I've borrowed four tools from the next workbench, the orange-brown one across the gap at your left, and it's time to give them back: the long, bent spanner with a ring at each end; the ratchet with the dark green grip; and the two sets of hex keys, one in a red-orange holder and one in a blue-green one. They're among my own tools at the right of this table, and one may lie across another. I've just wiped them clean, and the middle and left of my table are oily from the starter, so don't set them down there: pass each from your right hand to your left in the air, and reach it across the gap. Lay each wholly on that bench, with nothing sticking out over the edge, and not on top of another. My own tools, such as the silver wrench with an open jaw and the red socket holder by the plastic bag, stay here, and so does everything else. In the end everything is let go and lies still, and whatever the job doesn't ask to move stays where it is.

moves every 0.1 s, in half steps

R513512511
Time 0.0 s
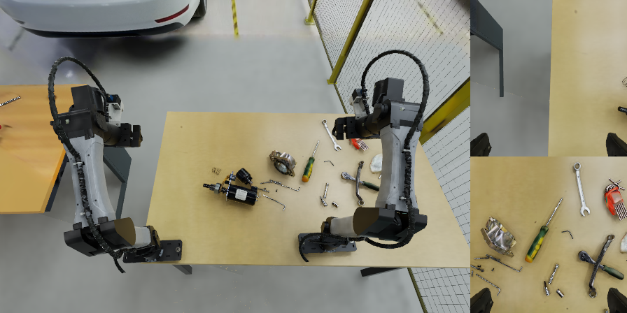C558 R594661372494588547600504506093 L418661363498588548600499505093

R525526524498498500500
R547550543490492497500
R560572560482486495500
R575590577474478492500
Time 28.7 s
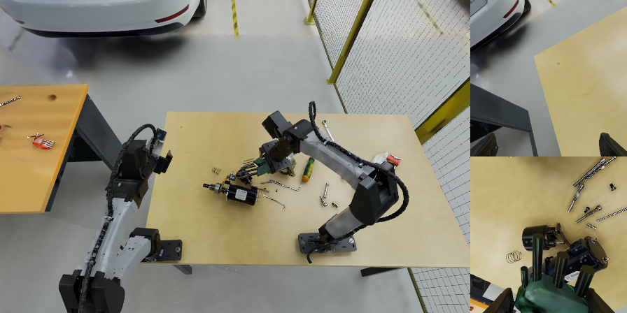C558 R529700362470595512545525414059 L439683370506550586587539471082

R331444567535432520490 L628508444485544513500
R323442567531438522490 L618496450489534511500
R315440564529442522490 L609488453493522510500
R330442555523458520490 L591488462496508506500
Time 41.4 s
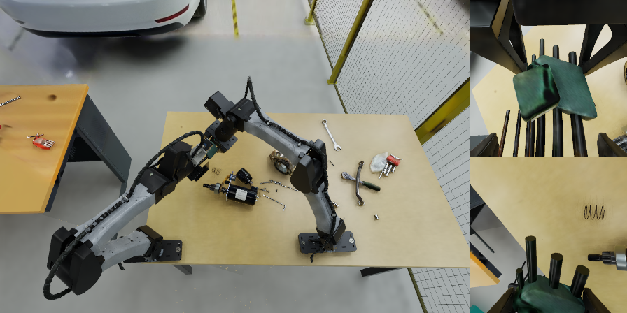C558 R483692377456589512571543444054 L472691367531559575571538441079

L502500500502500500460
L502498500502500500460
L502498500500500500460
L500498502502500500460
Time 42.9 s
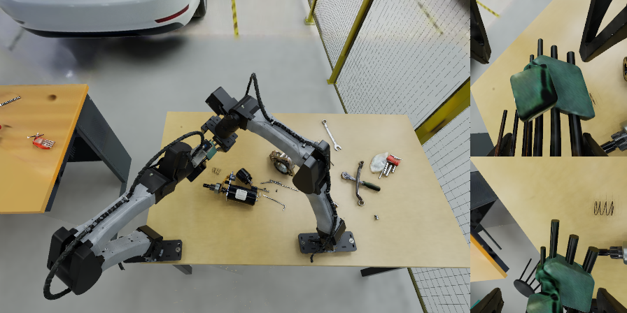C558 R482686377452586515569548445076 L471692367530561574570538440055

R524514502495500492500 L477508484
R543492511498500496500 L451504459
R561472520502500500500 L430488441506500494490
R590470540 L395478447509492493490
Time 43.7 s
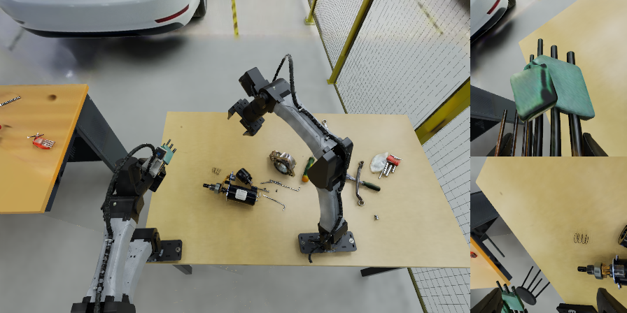C558 R507680390455587518569547445076 L431692359506555583586539467055

R648556468480486471500 L380514528509468485490
R651550458484484475500 L379498544517464483490
R649540464489486477500 L374484558525460486490
R647542465491486479500 L364476561531454488490
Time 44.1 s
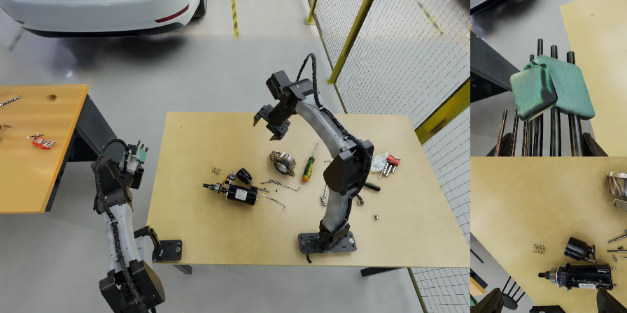C558 R532684387464592513575537445076 L408699362487558581595532493055

R645546465489484479500 L356474561533450490490
R643550465489484479488 L346474554535446492490
R645550465489484477488 L336472550534442496490
R645552461487484477483 L327468545534438498490
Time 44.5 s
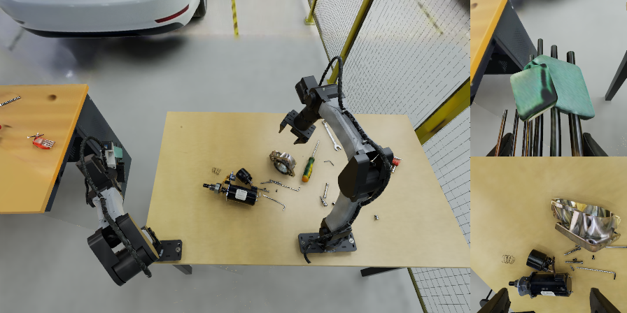C558 R555689384471595511579530447063 L385706367467557575594524523055

R645550461487484477489 L319460542536436500490
R645552461487484477484 L313450540538432504490
R645554461487484477489 L309450534538432506490
R643554461485482479487 L310460524536430506490
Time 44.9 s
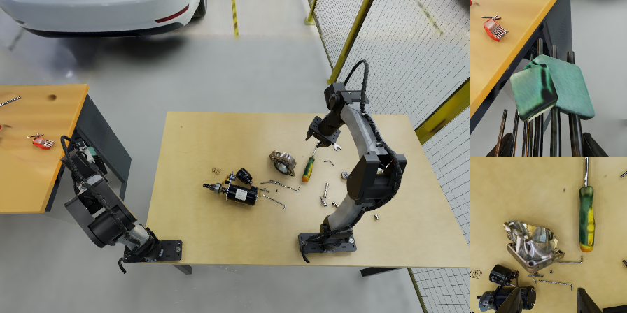C558 R578694382479597510582523448043 L359710370446555563582518555055

R643554463485482479492 L311470516534430504490
R641558465485482479492 L311480506532428504490
R638564467485482481500 L312484500530428504490
R634572471485482481500 L314490494528426504490
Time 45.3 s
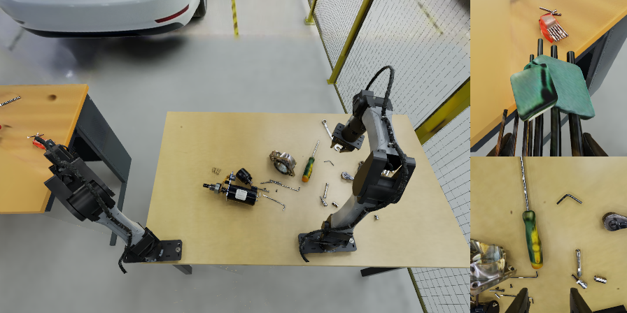C558 R602698378489599508586514450034 L331715371428553545558511580055

R634580477485482483500 L314494492528426502490
R628590480483482487500 L318504488524434502490
R623594484483484489500 L323516482520444499490
R605588485484486493500 L349532480512460499490
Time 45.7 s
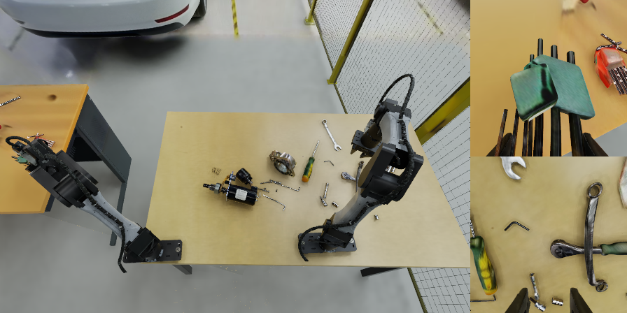C558 R623706377497600507588506453034 L303718371417550526532503595055

R589580486484488497500 L371544482508472499490
R563568486486490501500 L412544490504484498490
R547558487488492503500 L440536500504492500490
R525540492490492503500 L468512504
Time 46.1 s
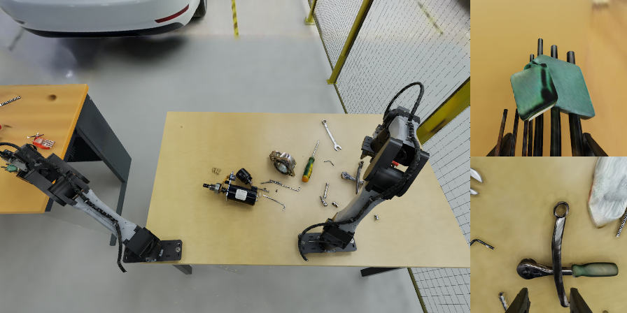C558 R635713377499600505590503456034 L290729369417553519524502597055

R510530493490494503500 L478490507506498504490
R501526492490496503500 L482476505506498506490
R497528490488498505500 L480470505507498509490
R497530488488500505500 L482472505507498509490
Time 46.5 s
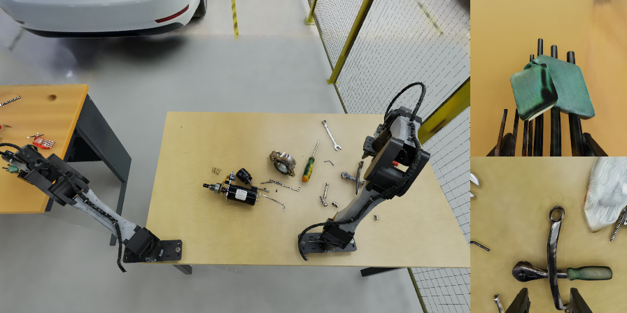C558 R636714377500600506590503457034 L290730369417553519524502597055

R497530488488500505500 L482474505506498506490
R497526488490500505500 L482476505506498506490
R497516492492500503500 L486482501506498506490
R496506494 L494498498
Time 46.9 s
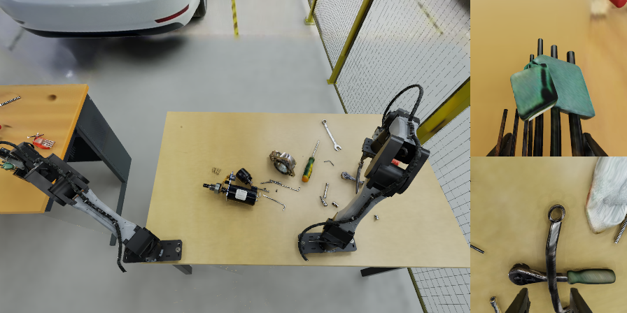C558 R636717377498600502591503458034 L287726370416550520523500597055

R496502494 L500508496
R496500494 L502508498
R496500496 L502508500
L502506500
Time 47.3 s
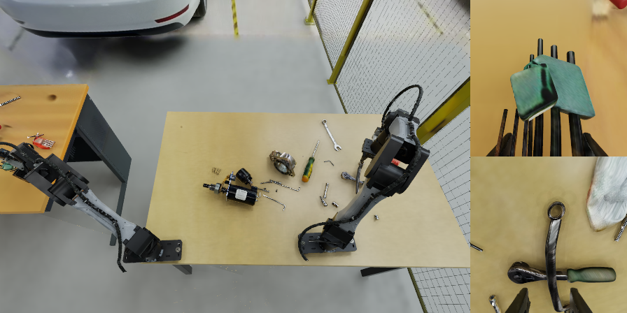C558 R636717376498600501591502458034 L287726370415549520522500597055

L502506498
L504506498
L504506498
L504506498
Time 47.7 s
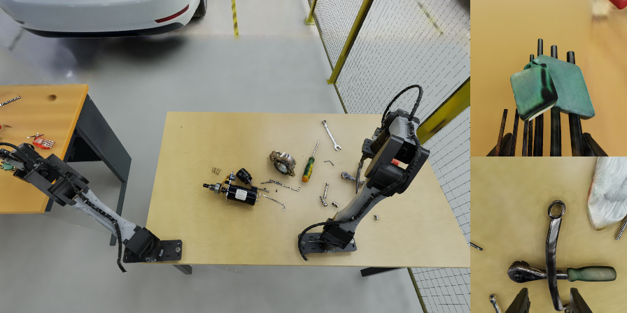C558 R636717376497600501591502458034 L287726370415549520522500597055

L502504500
hold
hold
R502520496504500498500 L502512500
R503540490 L502526500
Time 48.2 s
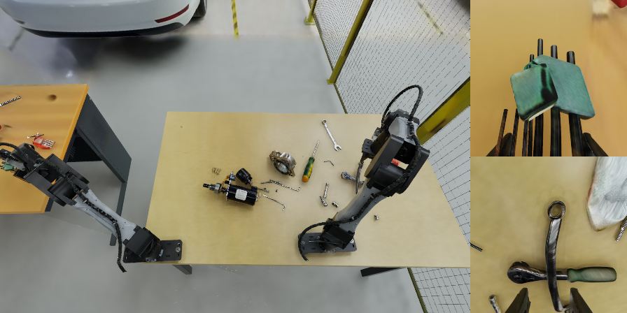C558 R635719375497600500590503458034 L287727370415549520522500597055

R503564490506498498500 L502536500
R506572498510498497500 L502544500
R511562511514498495500 L502538500
R511554517512496495500 L500528500
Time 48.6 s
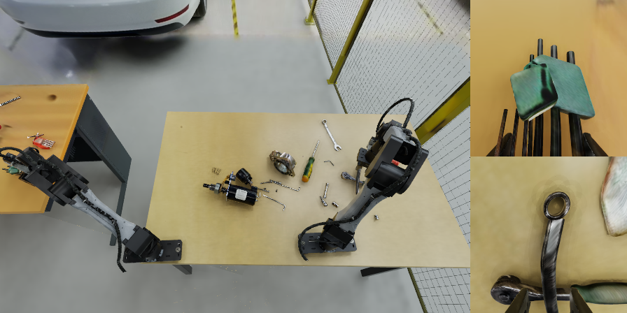C558 R635729373497600500590503457034 L288734369416551519522501597055

R511542519510496497500 L498514502
R507536514508498497500 L496506504
R503528510506498498500 L496504504
R497522508 L498506502
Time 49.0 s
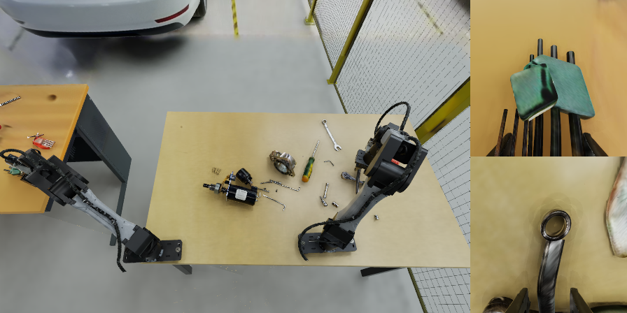C558 R636733374499600503591502458034 L287736370416550519522500597055

R497516508 L498504502
R496514504
R496512500
R496512500
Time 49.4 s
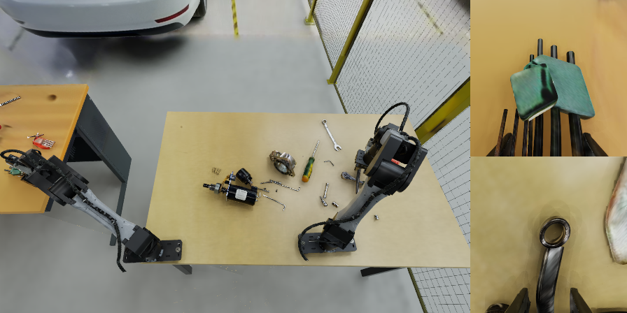C558 R636734375500600504591502458034 L287736370416550519522500597055

R496510500
R498506502
hold
hold
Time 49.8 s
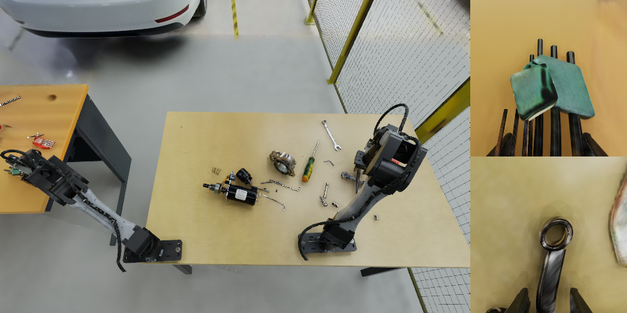C558 R636735375500600504591502458034 L287736370415550519522500597055

hold
hold
hold
R500498500500500500465 L500496502500500500520
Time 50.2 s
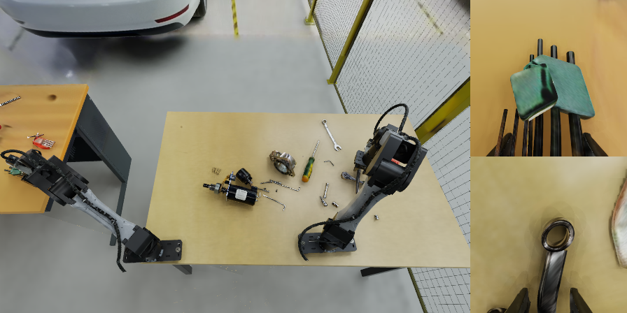C558 R636735375499600505591503458025 L287736370415550519522500597056

R500498500500500500465 L500496502500500500520
R500498500500500500486 L500496500500500500518
R500498500500500500485 L506512496495500492500
R500500500500500500485 L510520495493500490500
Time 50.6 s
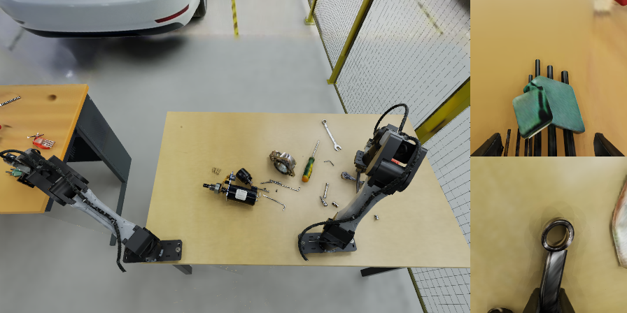C558 R636735375499600505591503458015 L286733371413545521522498597074

L510522495493500488500
R500480498 L519504491493500488500
R500462496 L527484490493500488500
R492430495 L555450484493502490500
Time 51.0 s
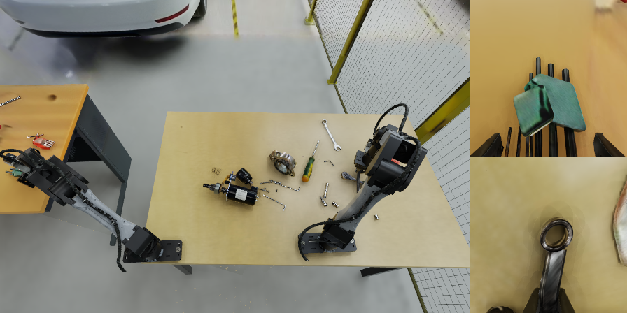C558 R635735374498600503591503458015 L287733370414547520522499598074

R484398497 L582418479495502492500
R460366505504500498490 L618404478492510495500
R433348508506502500490 L643406487492520499500
R397358505504504506490 L665426497486534501500
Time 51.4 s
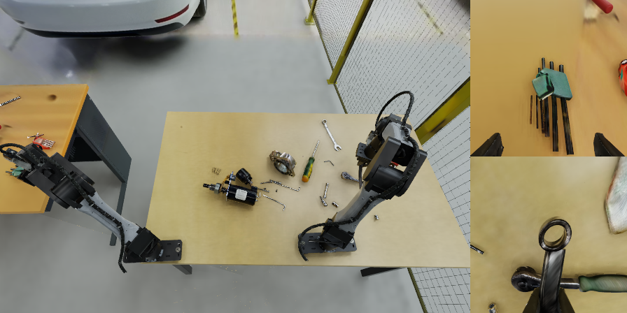C558 R630719376498600505592504460015 L303716365415547522526501597074

R376378498501508512490 L668438505484544503500
R360406489499512516490 L668442509482554507500
R352424488499516518490 L670442513482560507500
R348434490501518518490 L671444515479562509500
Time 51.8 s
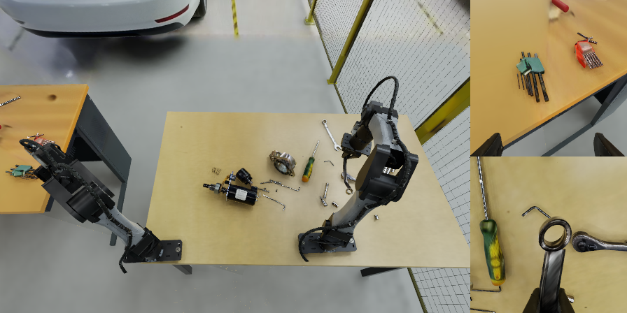C558 R608708377491600504592510461015 L329704365419544539547509588074

R348440492501520518490 L675448517477564509500
R348448492503520518490 L682464512474564504500
R348454492503522518490 L686482506470564502500
R348456494503522518490 L689496498466564500491
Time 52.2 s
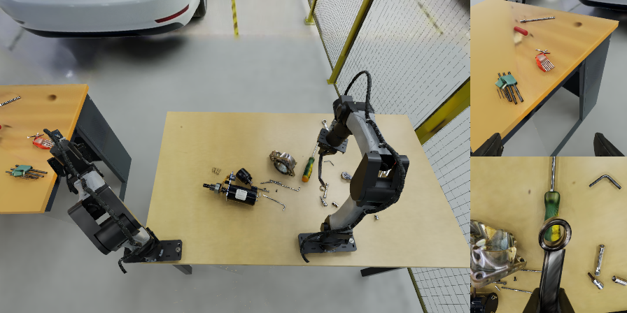C558 R583703377483599504590517459015 L354688368429537559568519570072

R350460494503522518490 L691510492464564500491
R350460498503524520490 L693520484462564498487
R351458504507524520490 L694530479460562497492
R349454514509524521490 L694540475458560499488
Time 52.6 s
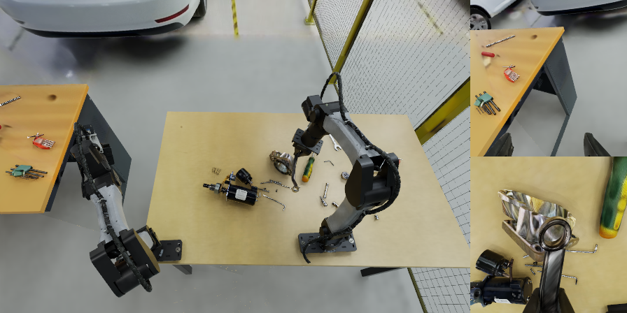C558 R559701374477597503587522456015 L383679369447537576584530544056

R347456518509524523490 L692548468456560499492
R344460520507524522490 L685556460454556501490
R342468520507522522490 L678556451454552505494
R342468520507522522490 L670548449455548509494
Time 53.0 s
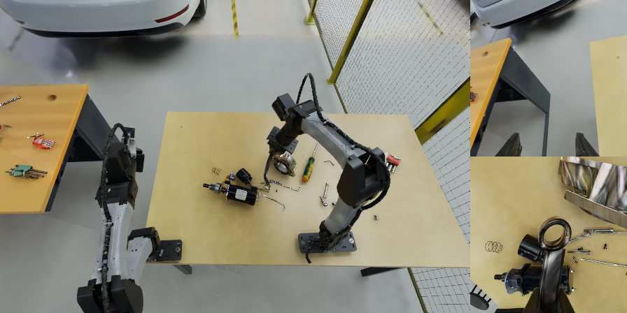C558 R535698374470595505583528452015 L416679367475545586593537508044

R340464522506522524490 L662534446461546514500
R338462524506522524490 L652526446465542516500
R338460524506520526490 L644524445467538516500
R340460520506518524490 L636526449469530516500
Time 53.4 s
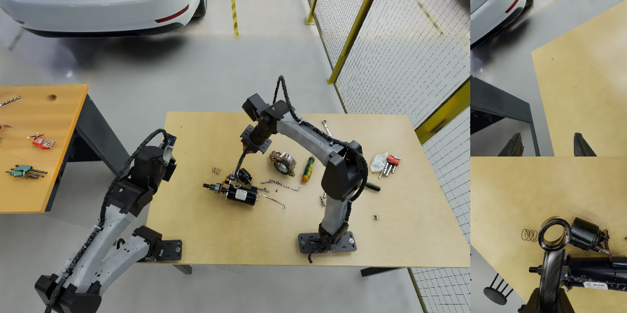C558 R511697375463593507578535448015 L448677361501552585587541474042

R343460518507516522490 L631526452473522518500
R361460517505516518490 L613524457479510517500
R379462516505514514490 L597518462485500513500
R413466514505512508490 L560514472489490509500
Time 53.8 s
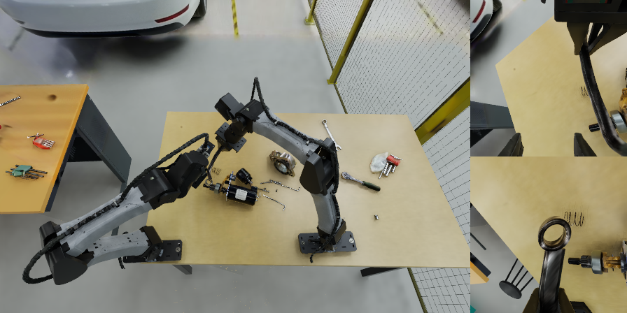C558 R489695376457590508574541447015 L473679356510560579580543457042

R439470510504512504490 L533508478493486508500
R468476506504510502490 L503506486495486508500
R484478503504508502490 L487510489495490510500
R494480504504506504490 L477514490495492512500
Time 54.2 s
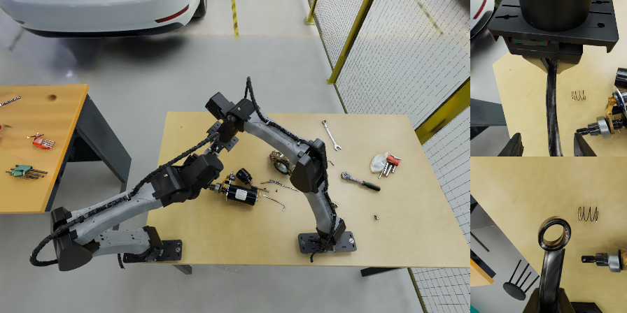C558 R484695376457590509573540445015 L478678355508560580582541461042

R492478505504506504490 L479516489495496512500
R490476505506504506490 L481516489495496512500
R490476505506504506490 L483516489495498512500
R490478507506504506490 L485516489495498512500
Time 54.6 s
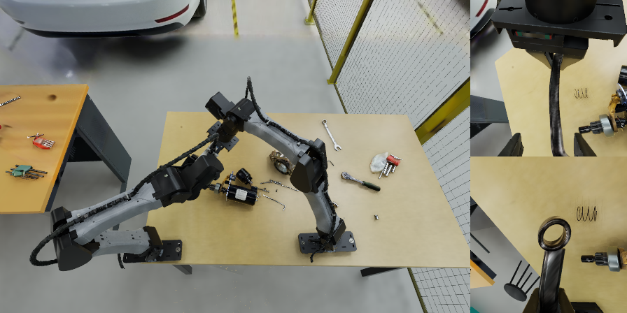C558 R484694376458590509572540444015 L476679354506560579582543462042

R490478505506502506490 L489512491495500510500
R492482503506502504490 L492510493496500506500
R494488502 L496506498
R496492502 L498504500
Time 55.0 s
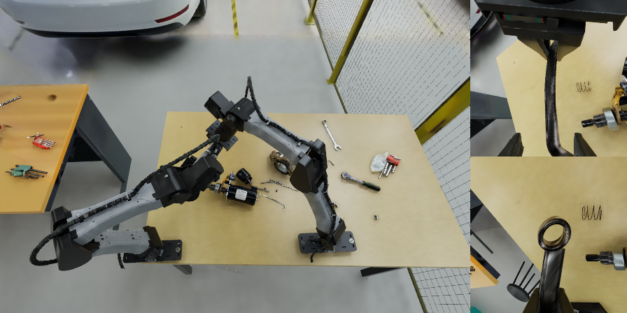C558 R483693377457590511571541444015 L475680353503562578581545461042

R498492502
R500494502
R500496502
R502496502
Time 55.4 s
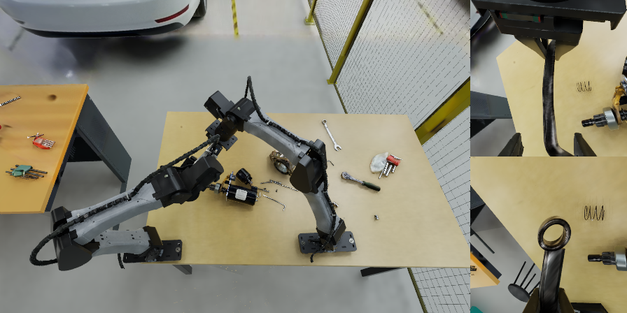C558 R483692377456589512571542444015 L475680353503562578581545461042

hold
R502496500
hold
hold
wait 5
